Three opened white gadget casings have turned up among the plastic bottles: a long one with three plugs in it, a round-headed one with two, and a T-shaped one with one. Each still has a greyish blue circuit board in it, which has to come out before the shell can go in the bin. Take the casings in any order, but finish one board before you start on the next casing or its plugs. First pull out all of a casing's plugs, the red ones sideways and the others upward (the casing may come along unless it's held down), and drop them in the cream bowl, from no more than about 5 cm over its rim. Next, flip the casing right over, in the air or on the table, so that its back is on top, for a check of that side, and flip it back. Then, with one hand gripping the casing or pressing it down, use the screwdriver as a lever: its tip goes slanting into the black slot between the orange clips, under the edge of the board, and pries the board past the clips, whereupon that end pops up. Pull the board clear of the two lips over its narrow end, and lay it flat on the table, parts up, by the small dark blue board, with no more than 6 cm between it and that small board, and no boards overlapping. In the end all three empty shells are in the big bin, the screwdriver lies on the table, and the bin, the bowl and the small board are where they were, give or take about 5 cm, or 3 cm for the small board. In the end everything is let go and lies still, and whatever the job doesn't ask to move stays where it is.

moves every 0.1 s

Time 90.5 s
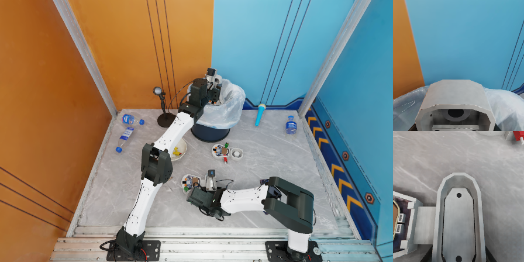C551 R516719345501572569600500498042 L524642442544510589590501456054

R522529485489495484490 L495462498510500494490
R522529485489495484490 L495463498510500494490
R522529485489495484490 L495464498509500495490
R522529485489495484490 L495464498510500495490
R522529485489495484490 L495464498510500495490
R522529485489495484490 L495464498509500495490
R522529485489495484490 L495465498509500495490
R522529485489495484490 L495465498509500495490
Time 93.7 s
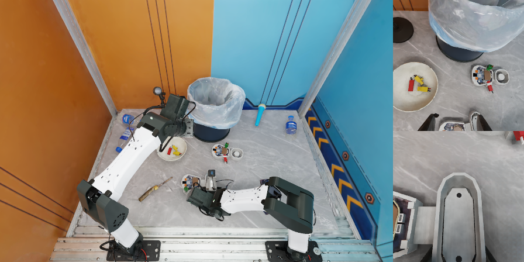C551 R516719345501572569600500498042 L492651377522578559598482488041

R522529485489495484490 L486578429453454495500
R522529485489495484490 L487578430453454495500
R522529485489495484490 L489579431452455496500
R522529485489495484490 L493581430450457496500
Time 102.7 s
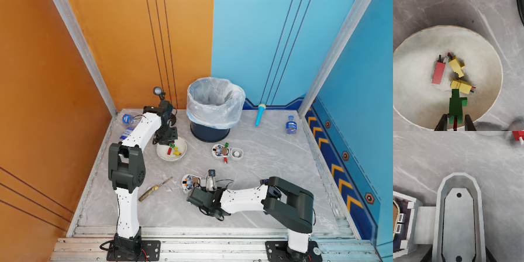C551 R516719345501572570600500498042 L469695392513598514599486509028

R512514493495498492490 L496480506506504499523
R509506496497500495490 L495473505508506498500
R508492496498500496490 L492462497519516497506
R507478497498501497490 L489451489529525495506
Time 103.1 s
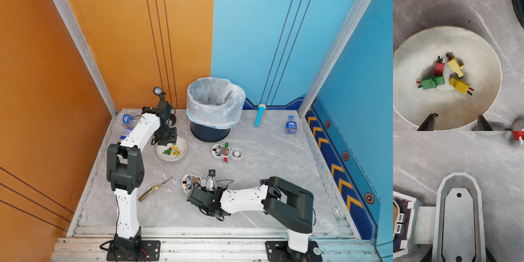C551 R517719345502572569600499498042 L468694390515597516599484502043

R492455502502503508490 L483453466541538494500
R474433509506504520490 L481457457550547492500
R444409520513508544490 L480475440552554492500
R421391529519511564490 L482484435552557492500
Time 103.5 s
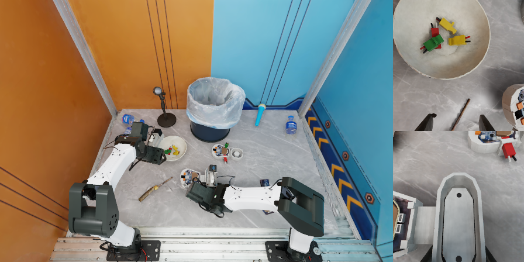C551 R512706346495570571599513494042 L459690366535586537590480460045

R417380529521512576490 L481491437552554493500
R420373526521511581490 L480492439553549494500
R434363520519510582490 L480502458544536497500
R443351515518508584490 L481511472535525500500
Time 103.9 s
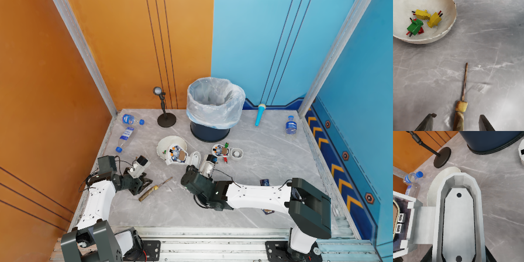C551 R493684354468547582572568489042 L448696345555568550570495429045

R459338507518506586490 L490520486521515500500
R473330502517505588490 L495523497511507500500
R493327495516503588490 L501514502507504499500
R509326489516501589490 L502505503506502499500
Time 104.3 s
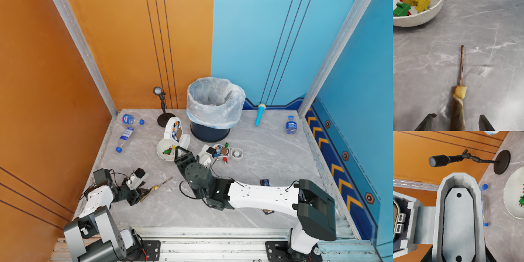C551 R482652356454510588513599496042 L446705341558565549566497425045

R528329481516498589490 L502496504506502499500
R543332475516496589490 L502493503505502499500
R560339469516492589490 L502492503505502499500
R574346464517490589490 L502492503505502498500
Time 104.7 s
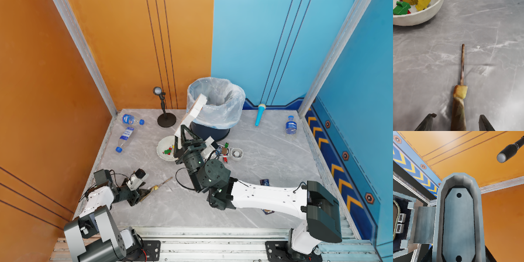C551 R488617353462469587445583506042 L446706341558564550566498425045

R588361459518488587490 L502492503505502498500
R597374456519486584490 L503492503505502498500
R593397457519487573490 L502492503505502499500
R585414461518488562490 L502492503505502499500
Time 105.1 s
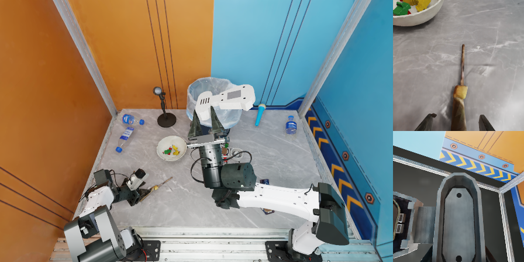C551 R507587346489441580404527506042 L446706341558564550566498425045

R562438469514492542490 L502492502505502498500
R540456476511495525490 L502492502504502498500
R525469482508497513490 L503492502504502498500
R516475485507497508490 L502492502504502498500
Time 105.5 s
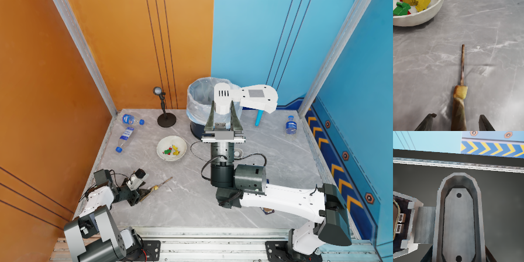C551 R516580342501436577400503504042 L446706341558564550566498425045

R514476486507498506490 L502492502504502499500
R514476486507498506490 L502492502504502499500
R514476485507498506490 L502492502504502498500
R514476485507498505490 L502492503504502498500
R513475486508498505490 L502492502504502498500
R513475486508498505490 L502492503504502499500
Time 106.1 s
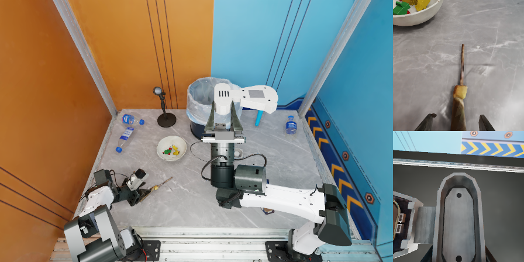C551 R516580342501436577400503504042 L446706341558564550566498425045

R513475486508498505490 L502491503505502499500
R513475486508498505490 L502491503505502499500
R513475486508498505490 L502491503505502499500
R513475486508498505490 L502491503505502499500
R512477487507498504490 L502492503505502499500
R509482488506498503490 L502491503505502499500
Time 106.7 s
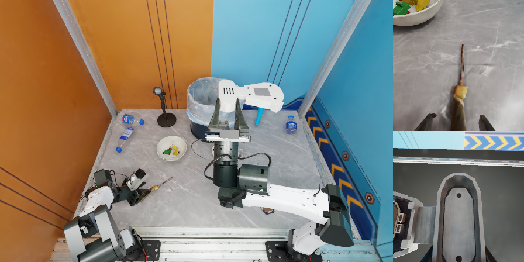C551 R520575340504434575400498503042 L446706341558564550566498425045

R504490492505499501490 L502491503505502499500
R498496496503500499490 L502491503505502499500
R494499498503500497490 L502492503505502499500
R493499498502500497490 L502492503505502499500
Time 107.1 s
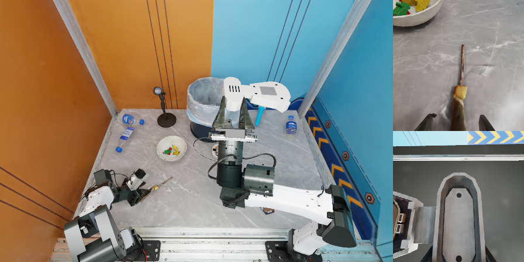C551 R522573339505433574400495502042 L446706341558564550566498425045

R493499498502500497490 L502492503504502499500
R493500498502500497490 L502492502504501499500
R493500499502500496490 L501492503504501499500
R493500499502500496490 L501492503504501499500
R492500499502500496490 L502493502504501499500
R492500499502500496490 L502493502504501499500
R492500499502500496490 L501493502504501499500
R480507503501504483490 L500495506505501500500
R467513508500509471490 L499498510507501501500
R450532519498515450490 L500506511508501501500
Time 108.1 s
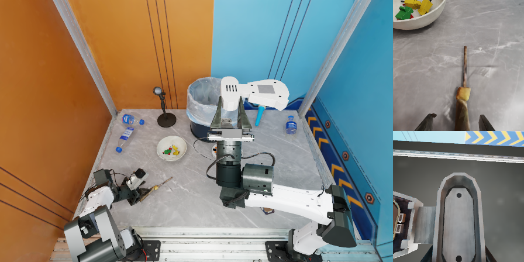C551 R518574339500432573400506506042 L446706342558563552566502425045

R437550528496520435490 L502514510507501501500
R434571536496522424490 L504518507505502499500
R438582539496523421490 L505517507504502499500
R449593538497520420490 L503514506504501499500
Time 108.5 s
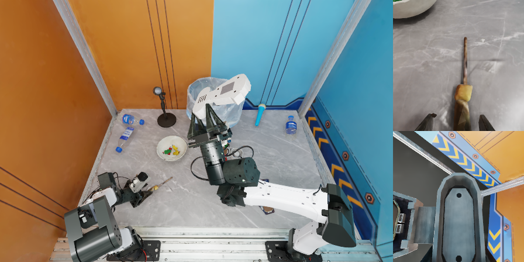C551 R501593349471446579429568521042 L447713342558563551565501424045

R460597536498518421490 L503511504503501499500
R473605533499515422490 L502507503
R485608530500512423490 L502505502502501498500
R500611525499508425490 L503502501501501498460
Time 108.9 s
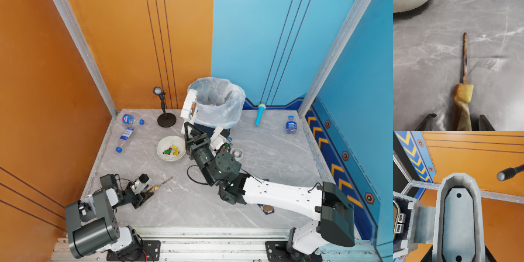C551 R490626358450481585501597522042 L447716342559561552565502424036

R511611521499506427490 L503502499499500499460
R525608515498502430490 L502502498499500499475
R534604511498500433490 L502503497498500500482
R545600504497496436490 L502503497498500500482
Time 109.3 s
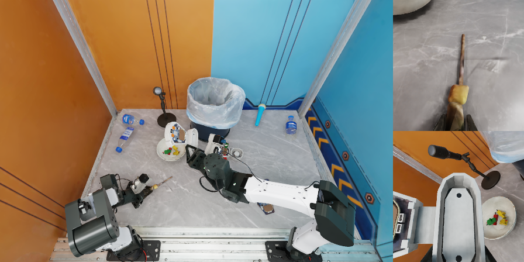C551 R494658361448520583560578519042 L448716343560561552565502424019

R553595500496494438490 L502503497498500500482
R560587494494491442490 L502503497
R563579490493490445490 L502503497
R559567490494491455490 L502503497
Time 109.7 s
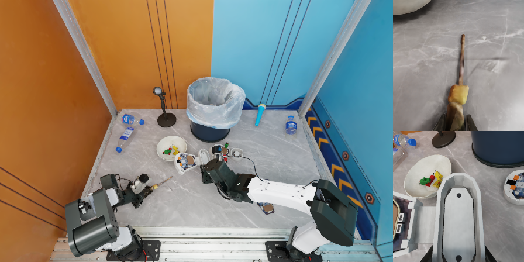C551 R512692357465562570593525525042 L448716343560561552565502424019

R554559492495492462490 L501503497
R538549499499496477490 L501503497
R524543506503501488490 L501503497
R514541509505503495490 L501503497
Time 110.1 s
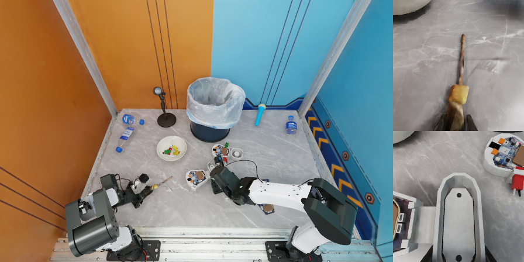C551 R523709352476575562595503532042 L448716343560561552565502424019

R509539511505505498490 L501502497
R512532508504505496490 L501503497
R515526506503504494490 L501503497
R521522502501504492490 L501503497
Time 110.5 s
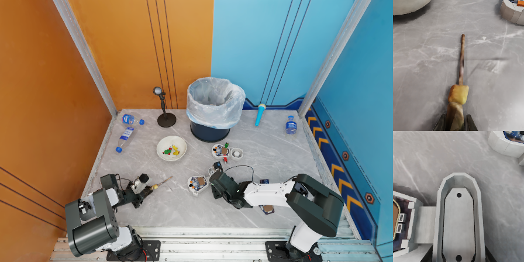C551 R524718352478576561594500533042 L448716343560561552564502424019

R529529495497503487490 L501502497
R533533491496503485490 L501502497
R536537488494503483490 L501503497
R536537488494503483490 L501502497
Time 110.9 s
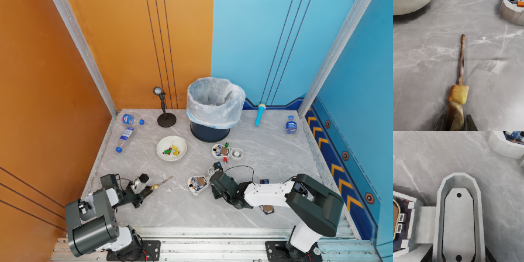C551 R524718352478576561594500534042 L448716343560561552564502424019

R536537489494503483490 L501502497
R536537489494503483490 L501502497
R536537488494503483490 L501502497
R536537488493504483490 L501502497
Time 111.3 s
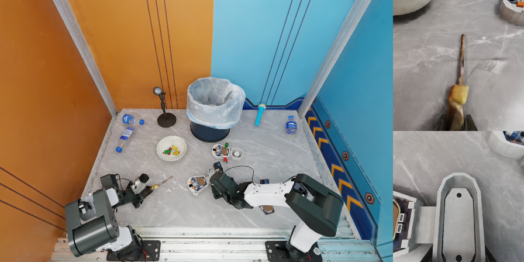C551 R524718352478576562594500534042 L448716343560561552564502424019

R536536488493504483490 L501502497
R537536488493504482490 L501502497
R537537488493504482490 L500502497
R536537488493504483490 L500502497
R536536488493504483490 L500502497
R536537488493504483490 L500502498
R536537488493504483490 L500502498
R536536488493504483490 L500502498
R536536488493504483490 L500502498
R537536488493504483490 L500502498
R537536488493504482490 L500502498
R536536488493504483490 L500502498
R536536488493504483490 L500502498
R536536488493504483490 L500502498
R536537487493503482490 L504497491495500498490
R536537486492502482490 L507492484490500496490
R534536483491501482490 L506477481487499496490
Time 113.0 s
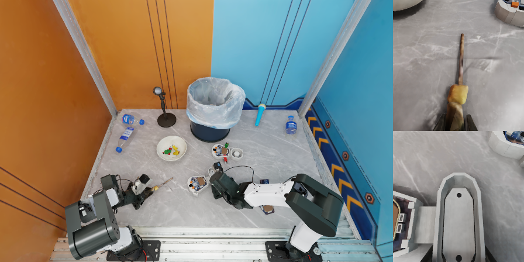C551 R524718352478576562594500534042 L449716340561563548565496424019

R533536482490499482490 L503462485488498498490
R531534481490499483490 L498452492488498509490
R530533480490498483490 L497447497488499517490
R530532480490498483490 L504448495484503529490
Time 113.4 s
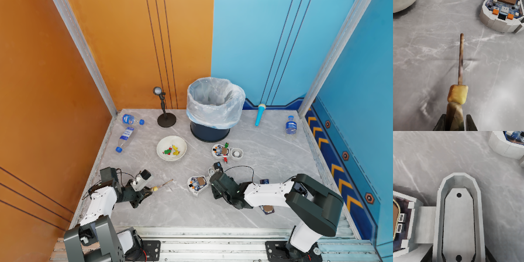C551 R524718352478576562594500534042 L450706336556572540564492424019

R529531481490498483490 L509451491480504538490
R529531481491498483490 L519448494482509541490
R530531481491498483490 L522444498485510541490
R530531482491498483490 L528453509492508531490
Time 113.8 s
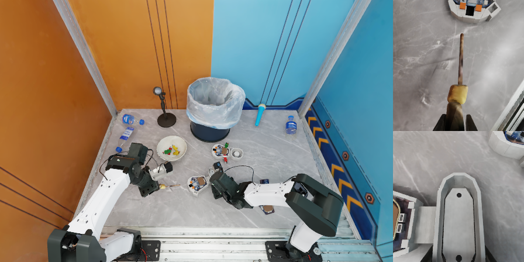C551 R524718352478576561594500534042 L463689334526596514545501411019

R531531483491499483490 L534463517497507522490
R530531482491498483490 L531486520502503510490
R530531482491498483490 L530500523506501502490
R530531482491498483490 L521507519507499497490
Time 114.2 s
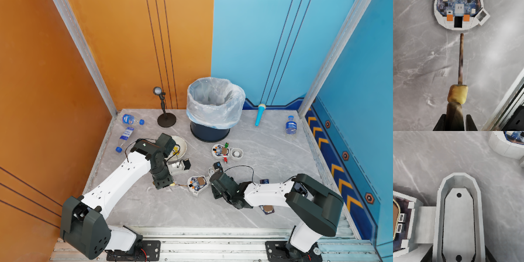C551 R524718352478576561594500534042 L473687337512599507537502407019

R530531482491498483490 L516509517507499496490
R530531482491498483490 L510506513505499496490
R530531482491498483490 L507502510504499496490
R529531482491498484490 L508496511505499496490
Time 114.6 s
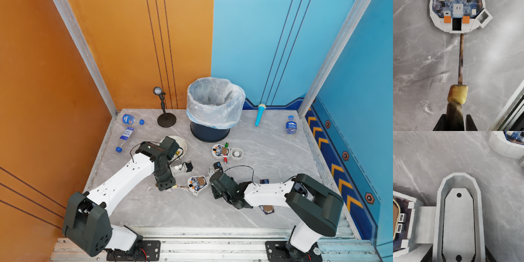C551 R524718352478576561594500534042 L474691337511599506537502407019

R528530481491498484490 L508494512506499495490
R528530481491498484490 L508493512506499495490
R528530481491498484490 L508492512506499495490
R529530482491498484490 L508491512506499495490
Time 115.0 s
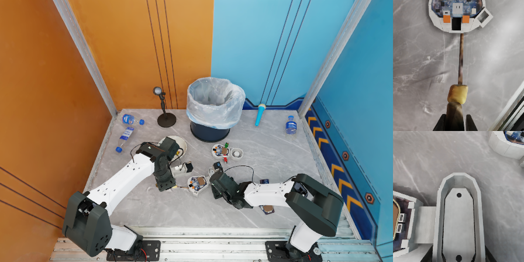C551 R524718352478576561594500534042 L474692337510599506537502407019

R529530482491498484490 L508491512506499495490
R529530481491498484490 L508491512506499495490
R528530481491498484490 L508491512506499495490
R528530481491498484490 L508491512506499495490
R529530481491498484490 L507492512505499495490
R529530482491498484490 L507492511505499495490
R529530481491498484490 L507492511505500496490
R528530481491498484490 L508492511505500496490
R528530481491498484490 L508492511505500496490
R528530481491498484490 L507492511505499496490
R529530481491498484490 L507492511505499496490
R529530482491498484490 L507492511505499496490
R529530482491498484490 L507492511505500496490
R528530481491498484490 L507492511505500496490
R528530481491498484490 L507492511505500496490
R528530481491498484490 L507492511505500496490
R529530481491499484490 L507492511505500496490
R529530481491499484490 L507492511505500496490
R529530481491499484490 L507493510505500496490
R529530482491499484490 L507495508504500496490
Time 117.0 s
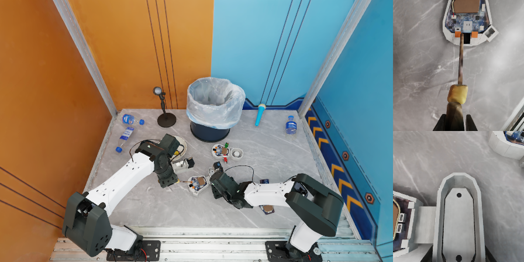C551 R524718352478576561594500535042 L477689342516598515537508408019

R529530482491499484490 L498502494
R529530482491499484490 L492507485493500504490
R529530482491499484490 L489508482492500505490
R529530482491499484490 L489508481492500505490
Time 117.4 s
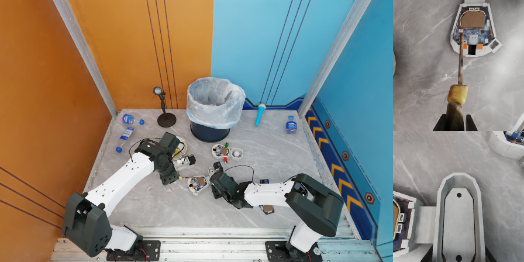C551 R524718352478576561594500535042 L479688344519597518538510408019

R529530482491499484490 L488508481492500505490
R529530482491499484490 L489508481492500505490
R529530481491499484490 L488509481492500506490
R528530481491499484490 L488509481492500506490
R529530481491499484490 L488509481492500506490
R529530482491499484490 L488509481492500506490
R529530482491499484490 L488509481492500506490
R529530482491499484490 L487509482492500506490
R529530482491499484490 L487509482492500506490
R529530482491499484490 L487509482492500506490
R529530482491499484490 L488509481492500506490
R529530481491499484490 L488509481492500506490
R529530481491499484490 L489508483493500505490
R529530481491499484490 L489508485493500505490
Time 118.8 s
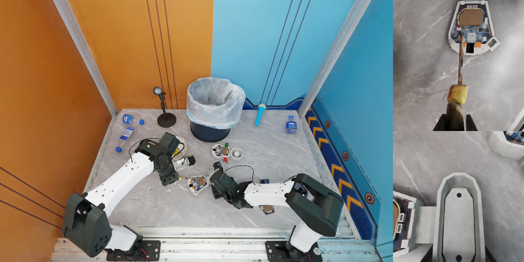C551 R524718352478576561594500535042 L478688343518597517538509408019

R529530482491499484490 L489508485494500505490
R529530482491499484490 L490508485494500505490
R529530482491499484490 L490508486494500505490
R529530482491499484490 L490508486494500505490
R529530482491499484490 L490508486493500505490
R529530482491499484490 L490508486493500505490
R529530481491499484490 L490508486494500505490
R529530481491499484490 L491508486494500505490
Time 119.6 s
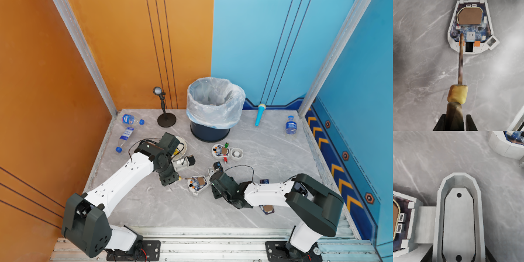C551 R524718352478576561594500535042 L478688343518597516538508408019

R529530481491499484490 L491508486494500505490
R529530482491499484490 L490508487494500505490
R529530482491499484490 L490508487494500505490
R529530482491499484490 L490508487494500505490
R529530482491499484490 L490508487494500505490
R529530481491499484490 L490508487494500505490
R529530482491499484490 L491508487494500505490
R529530482491499484490 L491508487494500505490
R529530482491499484490 L490508487494500505490
R529530481491499484490 L490508487494500505490
R529530481491499484490 L490508487494500505490
R529530482491499484490 L491508487494500505490
R529530482491499484490 L491508487494500505490
R529530482491499484490 L490508487494500505490
R529530481491499484490 L490508487494500505490
R529530481491499484490 L490508487494500505490
R529530482491499484490 L491508487494500505490
R529530482491499484490 L490508487494500505490
R529530482491499484490 L490508487494500505490
R529530481491499484490 L490508487494500505490
R529530481491499484490 L491508487494500505490
R529530482492499484490 L491508487494500505490
R529530482491499484490 L491507488495500504490
R529530482491499484490 L492507490495500504490
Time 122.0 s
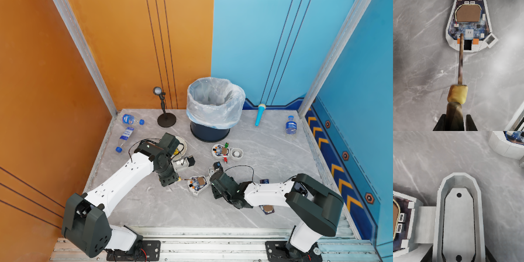C551 R524718352478576561594500535042 L478688342518597515538507408019

R529530482491499484490 L492507490495500504490
R529530482491499484490 L492507490495500504490
R529530482491499484490 L493507490496500504490
R529530482491499484490 L493507490496500504490
R528530481491499484490 L493507491496500504490
R528530481491499484490 L492506491496500504490
R529530482491499484490 L492506491496500504490
R529530482492499484490 L492506491496500504490
R529530482491499484490 L493507491496500504490
R529530482491499484490 L493506491496500504490
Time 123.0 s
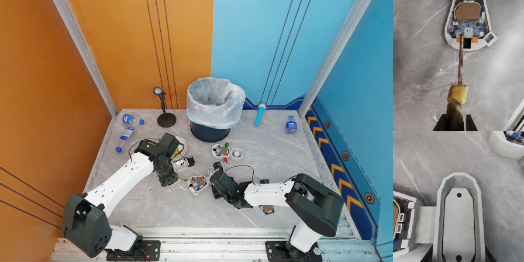C551 R524718352478576561594500535042 L477688341517598514538507408019

R530530482492499484490 L493506492496500503490
R529530482492499484490 L494506493496500503490
R529530482491499484490 L495506493497500503490
R530530483491499484490 L495506493497501503490
R529530482492499484490 L495506493497500502490
R529530481491499484490 L495506494497500502490
R529530482491499484490 L495506493497500502490
R530530483492499484490 L496506493497501502490
R529530482491499484490 L496506493497501502490
R529530482491499484490 L496506493497501502490
R529530482491499484490 L496506493497500502490
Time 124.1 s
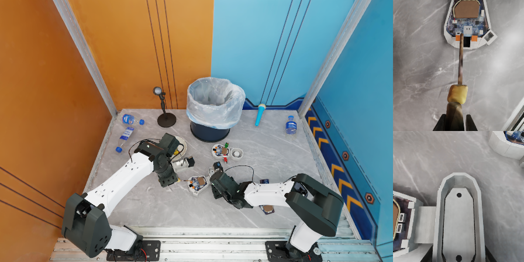C551 R524718352478576561594500535042 L477688341516598514538507408019

R529530482491499484490 L496506493497500502490
R528530481491499484490 L496505494497500502490
R529530481491499484490 L496504495498500502490
R529530482491499484490 L496503495498501502490
R529530482491499484490 L496504495498501502490
R529530482491499484490 L496503495498500502490
R529530482491499484490 L497503495498500502490
R529530482491499484490 L497503495498500502490
R529530481491499484490 L496503495498500502490
R528530481492499484490 L496503495498500502490
R529530482491499484490 L496505495498500502490
R529530482491499484490 L496507494497500502490
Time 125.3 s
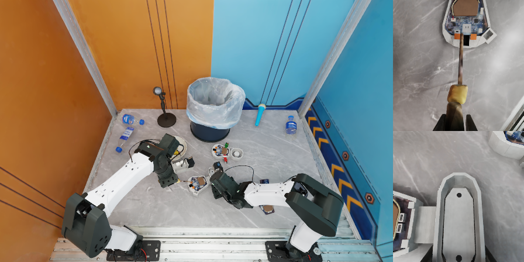C551 R524718352478576561594500535042 L477689340516598513538506408019

R530530482491499484490 L496509493497500502490
R529530482491499484490 L496510493497500502490
R529530482491499484490 L496508494497500502490
R529530482491499484490 L497506496
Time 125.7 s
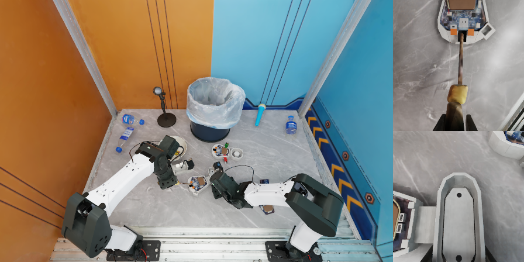C551 R524718352478576561594500535042 L476691339515598511538504407019

R529530482491499484490 L498504497
R529530482491499484490 L498504497
R528530481491499484490 L498504497
R528530481492499484490 L498504497
R529530482492499484490 L498503498
R530530482491499484490 L498502499
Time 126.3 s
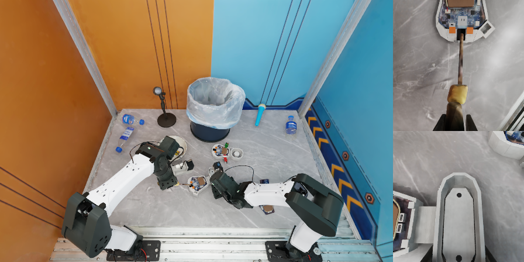C551 R524718352478576561594500535042 L476691339514598510538504407019

R530530482491499484490 L499501499
R529530482491499484490
R529530482492499484490
R529530482492499484490 L499501499
R529530482491499484490 L498501499
R529530482491499484490
R529530482491499484490
R529530482492499484490
R529530482492499484490
R529530482491499484490 L500502500
R530530483491499484490 L500503500
R530530483492499484490 L501506500
R529530482491499484490 L502509502
R528530481491499484490 L503511503501500499490
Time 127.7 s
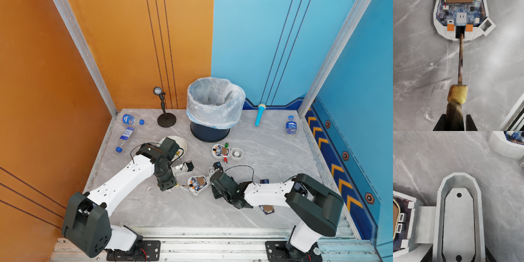C551 R524718352478576561594500535042 L475693338514599510538504407019

R529530482491499484490 L504512504501500498490
R529530482492499484490 L503510502
R529530482492499484490 L503509501500500498490
R529530482491499484490 L503509500500500497490
